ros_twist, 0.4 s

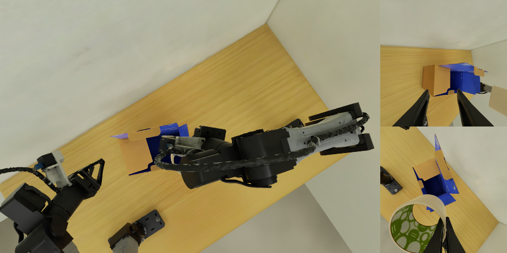R 152 -12 332, 43 28 -86, 73 -66 15, 7. L 241 238 267, 43 -61 -66, -16 -77 61, 51. Camera 128 7 949, 10 -6 -99, -53 -85 0

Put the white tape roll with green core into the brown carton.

right_twist: {linear: {x: 0.016, y: 0.100, z: -0.059}, angular: {x: -0.23, y: -0.05, z: 0.18}}
right_gripper: {position: 0.000}
left_twist: {linear: {x: 0.000, y: 0.000, z: 0.000}, angular: {x: 0.00, y: 0.00, z: 0.00}}
left_gripper: {position: 0.050}
